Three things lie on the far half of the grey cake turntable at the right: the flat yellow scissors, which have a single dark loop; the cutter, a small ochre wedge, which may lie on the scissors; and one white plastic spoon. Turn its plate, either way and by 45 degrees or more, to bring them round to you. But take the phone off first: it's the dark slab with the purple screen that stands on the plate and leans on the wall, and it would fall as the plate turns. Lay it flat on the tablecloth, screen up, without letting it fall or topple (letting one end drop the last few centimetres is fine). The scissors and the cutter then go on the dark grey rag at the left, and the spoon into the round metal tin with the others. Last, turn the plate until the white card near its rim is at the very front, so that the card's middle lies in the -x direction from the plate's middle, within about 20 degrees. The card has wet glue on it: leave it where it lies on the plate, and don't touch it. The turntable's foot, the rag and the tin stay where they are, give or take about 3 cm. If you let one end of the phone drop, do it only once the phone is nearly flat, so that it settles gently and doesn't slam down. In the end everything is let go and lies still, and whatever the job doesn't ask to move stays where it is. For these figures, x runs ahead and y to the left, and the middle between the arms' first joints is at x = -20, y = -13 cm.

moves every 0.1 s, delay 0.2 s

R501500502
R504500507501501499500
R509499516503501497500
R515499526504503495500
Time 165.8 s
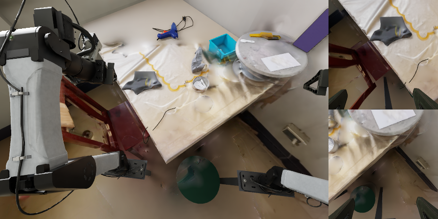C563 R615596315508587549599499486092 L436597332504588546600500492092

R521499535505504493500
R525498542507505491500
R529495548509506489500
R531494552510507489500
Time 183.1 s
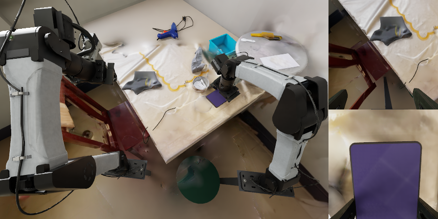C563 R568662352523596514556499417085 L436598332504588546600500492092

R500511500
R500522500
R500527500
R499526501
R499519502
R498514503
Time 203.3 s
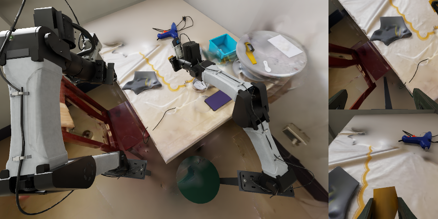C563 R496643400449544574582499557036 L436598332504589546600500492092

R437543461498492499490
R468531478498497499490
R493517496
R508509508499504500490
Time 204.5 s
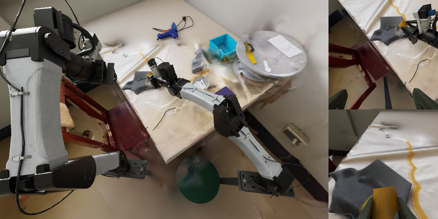C563 R468656384438542566573500568036 L436598332504589546600500492092

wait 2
R500512498498500499490
R500523497497499498490
R500527496497499497490
R500528496496499497490
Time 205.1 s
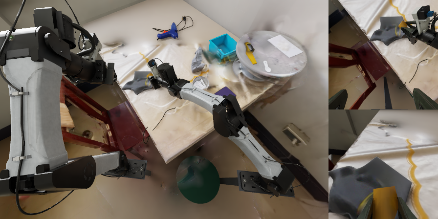C563 R468658384439543566573500568036 L436598332504589546600500492092

R500517497498499498514
R499508498499499499512
R499506498499499500508
R499505498
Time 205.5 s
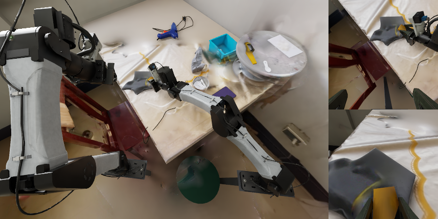C563 R468664384440546565573500568043 L436598332504589546600500492092

R499503498
R499503498
R499501498
R499500498
R498483499502500502500
R497465501504500504500
R497446501506500506500
R496427501508500508500
R496428501508500508507
R497416500510499509507
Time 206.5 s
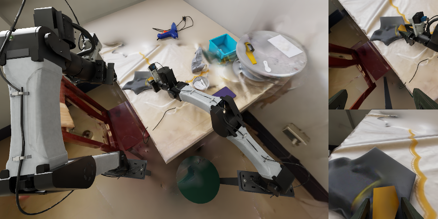C563 R468664384440546565573500568047 L436598332504589546600500492092

R498411499510499509500
R499426498508499508500
R500442498507500506500
R500457498505500504500
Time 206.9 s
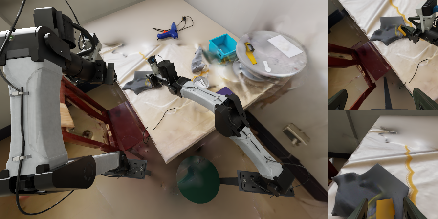C563 R468649385437538568573500568054 L436598332504589546600500492092

R500466498504500503500
R499467497504499503500
R499466497504499503500
R500468497504499503500
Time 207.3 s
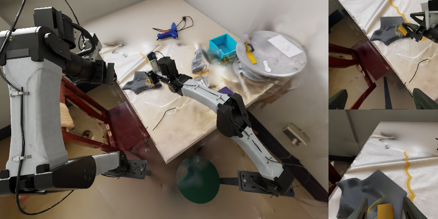C563 R468645385437536569573500568054 L436598332504589546600500492092

R500476498503500503500
R500490498
R499506499
R499515499498499498500
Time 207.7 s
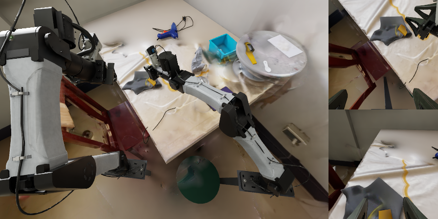C563 R468634385435530570573500568054 L436598332504589546600500492092

R499513499
R499513500
R499511500
R499509500
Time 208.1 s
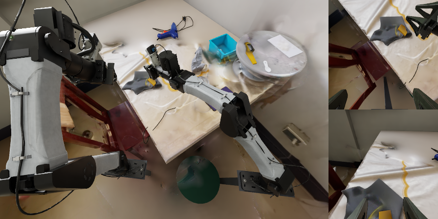C563 R468634384435530570573500568054 L436598332504589546600500492092

R499509500
R500509501
R500509501
R499509500
R506507504499501499500
R525501515498505499500
R555493529497511498500
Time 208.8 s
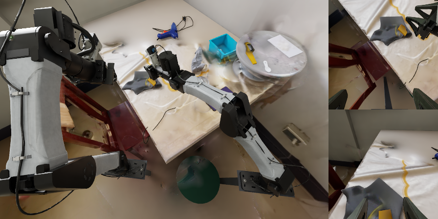C563 R468635384436531570573500568054 L436598332504589546600500492092

R591481544497517498500
R624458551498523500500
R593441536503518503500
R602431528504520503500
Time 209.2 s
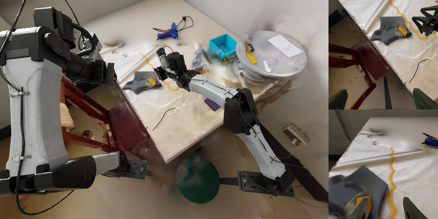C563 R485645393446542573580500560054 L436598332504589546600500492092

R620440516501522502500
R647451506498527501500
R613457505500522501500
R619458496501524501500
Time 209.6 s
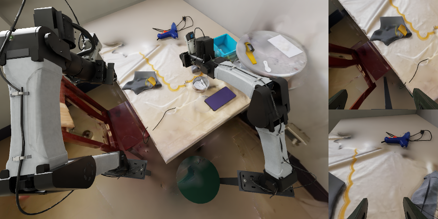C563 R522635403463545582591500541054 L436598332504589546600500492092

R619466478500524501500
R626471462498525501500
R592467473501520501500
R584468470502519501500
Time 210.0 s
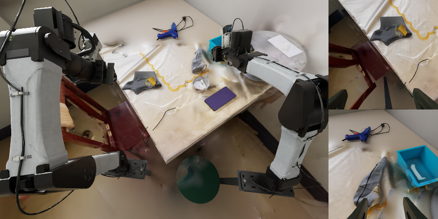C563 R564630402486550586599500516054 L436598332504589546600500492092

R570477464501517500500
R564483461500515501500
R551480471502513501500
R528479483503508500500
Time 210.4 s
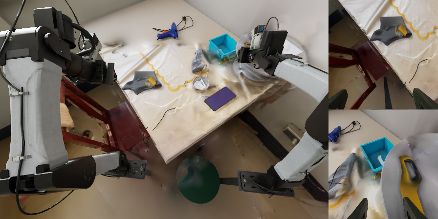C563 R593627392504553585600500496054 L436598332504589546600500492092

R510481490503504500500
R503483493503502500500
R503483494503502500500
R503482494504502500500
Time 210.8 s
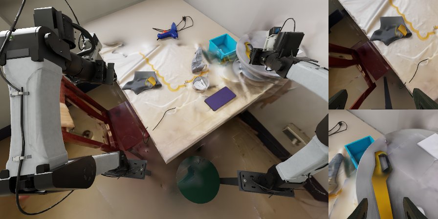C563 R603627388510554584599500488054 L436598332504589546600500492092

R503482494504502500500
R502483496503502500500
R502488498503502500500
R502495499
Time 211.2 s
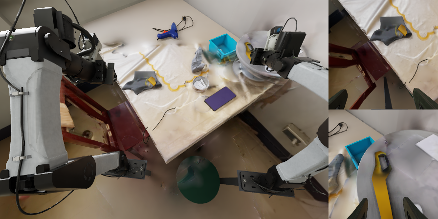C563 R603624387511552584599500487054 L436598332504589546600500492092

hold
hold
hold
hold
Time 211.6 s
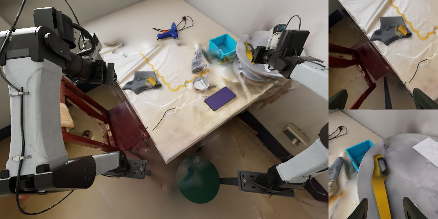C563 R604622386512551585599500486054 L436598332504589546600500492092

hold
hold
hold
R498513502497501500500
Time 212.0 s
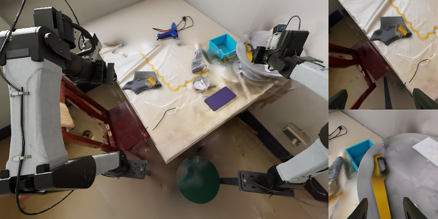C563 R604622386512551585599500486054 L436598332504589546600500492092

R497526504495502500500
R497533505493502500500
R496541505492501501500
R496544505491500501500
R496541504491499501500
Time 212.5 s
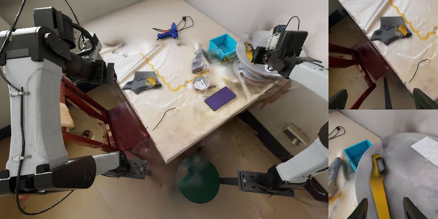C563 R604624387514552584599500483054 L436598332504589546600500492092

R496538504492499500500
R496537504492499500500
R496530503493499500463
R496523502495499500463
